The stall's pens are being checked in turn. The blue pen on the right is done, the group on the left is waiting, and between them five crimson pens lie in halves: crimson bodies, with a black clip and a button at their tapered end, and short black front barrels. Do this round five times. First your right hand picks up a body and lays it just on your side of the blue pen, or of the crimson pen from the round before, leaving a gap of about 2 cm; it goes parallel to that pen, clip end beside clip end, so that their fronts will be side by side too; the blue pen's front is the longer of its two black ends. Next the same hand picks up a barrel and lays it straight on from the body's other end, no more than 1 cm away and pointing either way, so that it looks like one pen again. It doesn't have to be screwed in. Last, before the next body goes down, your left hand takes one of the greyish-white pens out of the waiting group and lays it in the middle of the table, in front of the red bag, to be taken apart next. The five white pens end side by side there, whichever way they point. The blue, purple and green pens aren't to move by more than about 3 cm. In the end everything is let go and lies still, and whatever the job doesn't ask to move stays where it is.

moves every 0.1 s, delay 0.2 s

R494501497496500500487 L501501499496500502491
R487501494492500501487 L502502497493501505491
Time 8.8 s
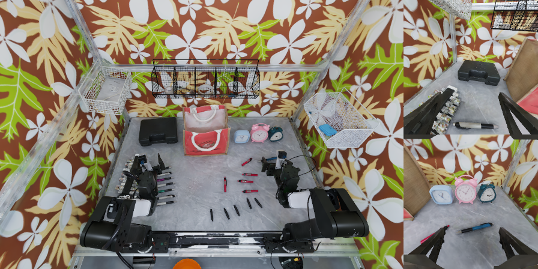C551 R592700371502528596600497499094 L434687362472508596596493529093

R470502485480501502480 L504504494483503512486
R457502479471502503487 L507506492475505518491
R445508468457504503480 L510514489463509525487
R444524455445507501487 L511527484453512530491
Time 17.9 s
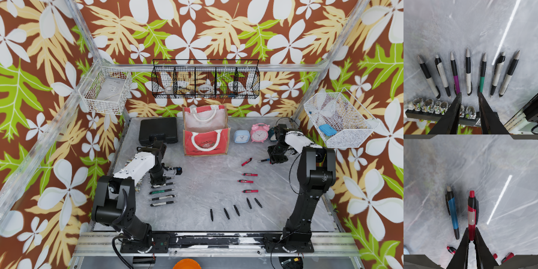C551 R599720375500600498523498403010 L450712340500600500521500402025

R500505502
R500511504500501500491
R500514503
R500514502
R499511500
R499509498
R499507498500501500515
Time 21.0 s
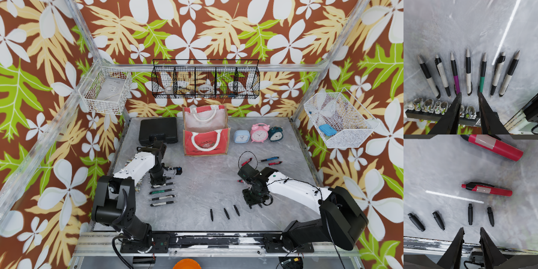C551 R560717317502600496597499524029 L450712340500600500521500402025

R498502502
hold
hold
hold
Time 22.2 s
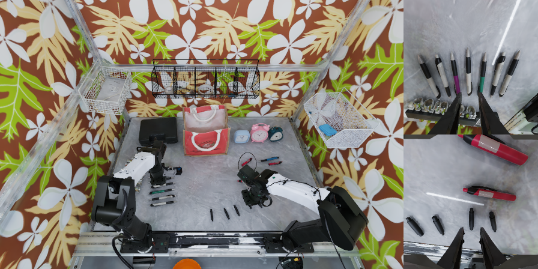C551 R560719318501600499597499524029 L450712340500600500521500402025

R499506501
R497512503500501500500
R498515503
R499516502
R500513501
R500511501
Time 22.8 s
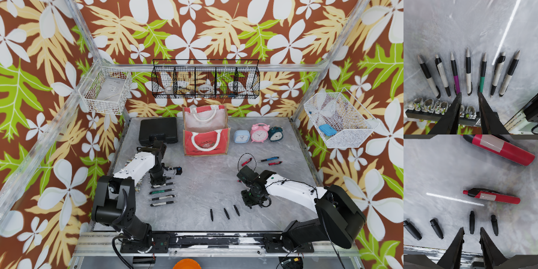C551 R559722318501600499597499524029 L450712340500600500521500402025

R500509501
R500509501
R500509500
R501509500
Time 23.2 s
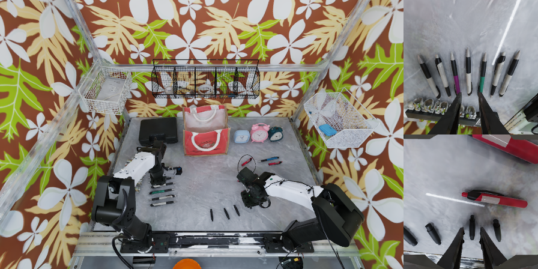C551 R559724318500600500597500524029 L450712340500600500521500402025

R501508499499501499476
R501506500499501499476
R501500498498501499489
R501494498
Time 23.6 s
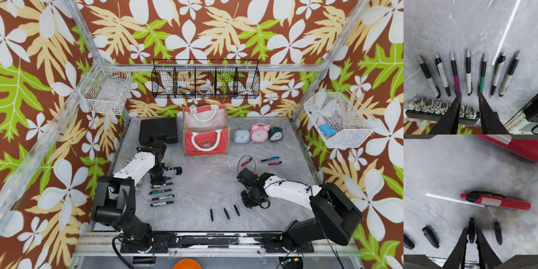C551 R559725319500600500597499524009 L450712340500600500521500402025

R501481499
R501468501498502499500
R505465510499510500500
R511469516499519500500
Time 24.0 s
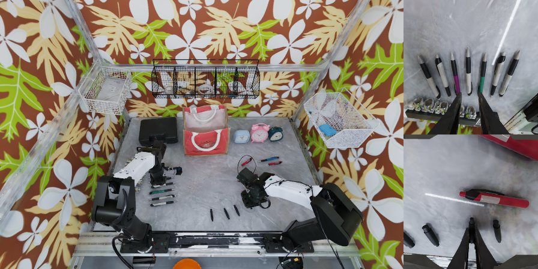C551 R559722319501600500597499524009 L450712340500600500521500402025

R524483526497534499500
R530492535496545499500
R532497545496553499500
R532500549496558500500
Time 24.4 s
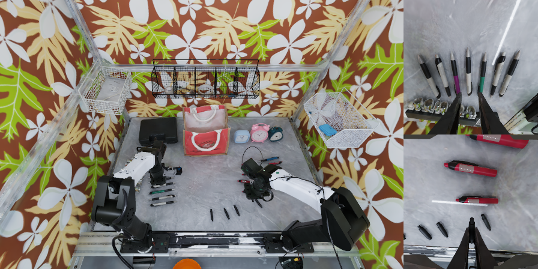C551 R564714327500600502600500497009 L450712340500600500521500402025

R532500551497560500500
R532499551498562501500
R531500551498561501500
R532502550498561501500
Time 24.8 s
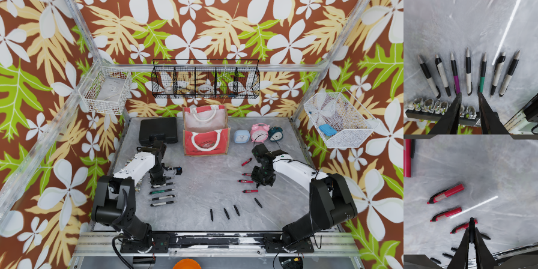C551 R574714345501600500581499441009 L450712340500600500521500402025

R529504546498553501500
R527507540497545502500
R520507527497530502500
R514506517496519502500
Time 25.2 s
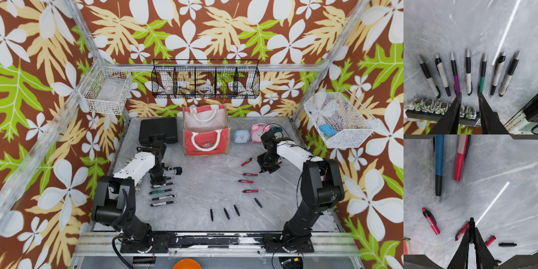C551 R583715363501600501539501408009 L450712340500600500521500402025

R507504506496511502500
R503503502496506502500
R502503499496504501500
R502504498496503501500
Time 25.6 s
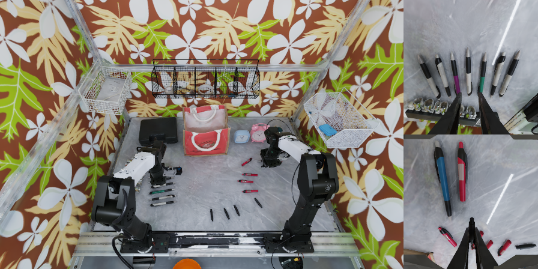C551 R586716367501600501525501403009 L450712340500600500521500402025

R502504499497502501500
R502504499497502501500
R502503499497502501500
hold
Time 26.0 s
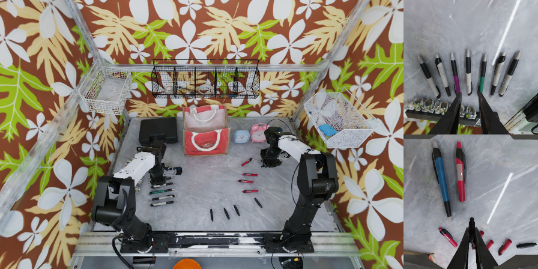C551 R587716367501600500524499403009 L450712340500600500521500402025

hold
hold
hold
hold
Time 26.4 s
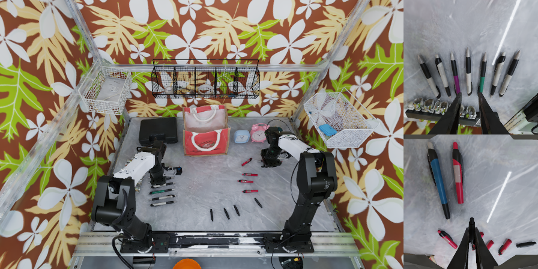C551 R587717367500600498523498403009 L450712340500600500521500402025

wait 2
R499508511
R498515521
R499519519
R499519511
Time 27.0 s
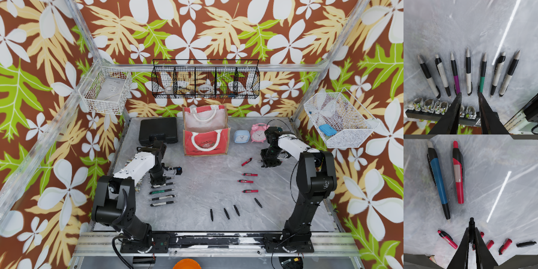C551 R587718369500600497522497403009 L450712340500600500521500402025

R499512505
R499509504
R499509502 L500507503
R499508499 L499514506
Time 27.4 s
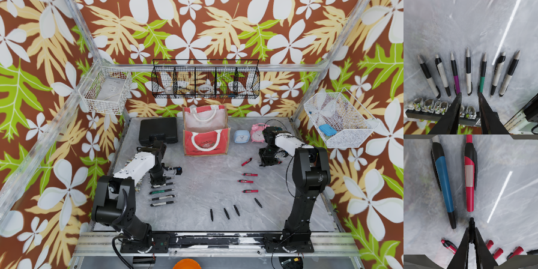C551 R587722372500600497522497403009 L450712340500600500521500402025

R500507498 L499520506
R500506498 L498523504
R500506498 L499524500
R500506498 L499525497
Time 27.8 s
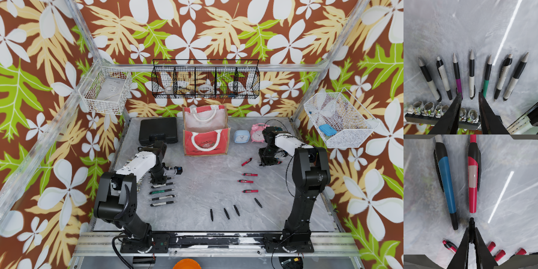C551 R587722373500600498522498403009 L450716343500600500521500402025

R504505499 L499523496
R509503501 L499520496
R509502502 L499515496
R507501502 L499513495
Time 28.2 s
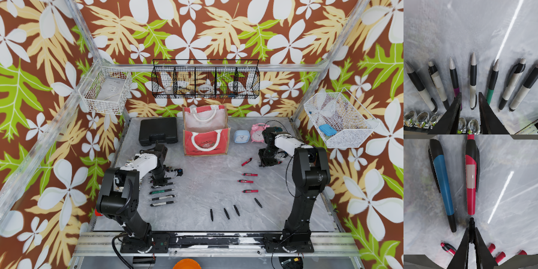C551 R587724372500600498522498402009 L450722343500600500521500402025

R503501501500498500516 L499512495
R500501501501498500516 L498512494
R500494501501498500512 L498512493
R500488501 L498512492
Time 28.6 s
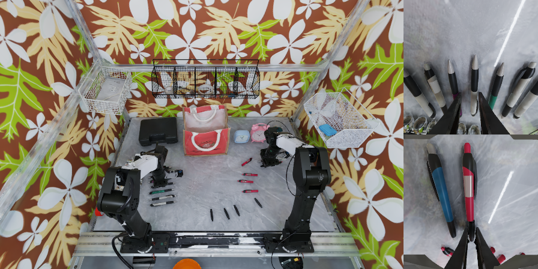C551 R589724372500600497521498402024 L450724343500600501521501402025

R499474501 L499510492498500500481
R498461501500497500500 L498510490497500500481
R487457503501492500500 L498502492498500501491
R477458502501486500500 L498495492
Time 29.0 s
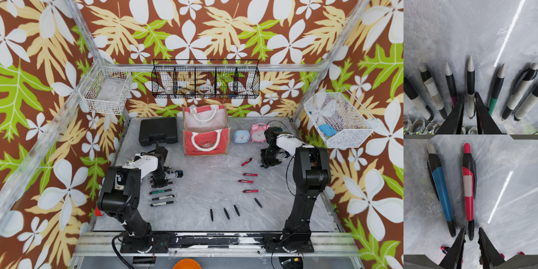C551 R589722373500600496521497402025 L450725343500600501521501402010

R457468499501477500500 L499478492
R440476499501469500500 L501461494
R435485500501469500505 L513456498500502500490
R439493502501472500505 L525460499499503500490
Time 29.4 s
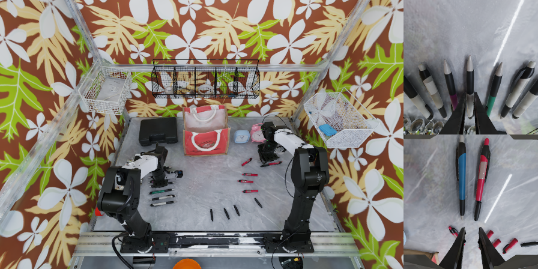C551 R579715374500600497538497408025 L450721343500600500521500402010

R458504502499482500500 L545479496496505500491
R473513501498490499500 L560492496495506501491
R487514500499495499500 L571501499494506501491
R493512502 L574504502495505501491
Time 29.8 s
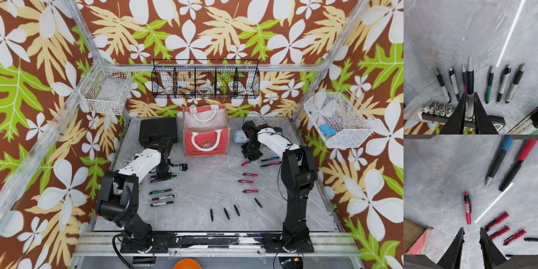C551 R561716374500600497559498419029 L462710347501600504513504401009

R496508504 L575502506497503501491
R496508501 L575501507498503501491
R497505501 L568504506497502501491
R497503500 L561508503497501502491
